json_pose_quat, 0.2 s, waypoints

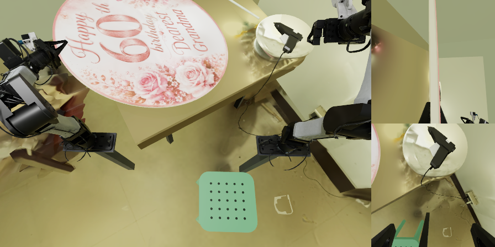R 275 -442 314, 48 0 -88, 3 -100 2, 95. L 329 468 214, 83 -53 -19, 8 -23 97, 7. Camera -224 -14 839, 35 2 -94, 2 -100 -1
{"right": {"position": [0.275, -0.442, 0.314], "rotation": [0.005, 0.969, 0.015, 0.248], "gripper": 0.095}, "left": {"position": [0.329, 0.468, 0.214], "rotation": [0.534, 0.702, 0.320, 0.346], "gripper": 0.007}}

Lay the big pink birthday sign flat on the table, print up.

{"left": {"position": [0.319, 0.458, 0.182], "rotation": [0.601, 0.672, 0.326, 0.283], "gripper": 0.000}}
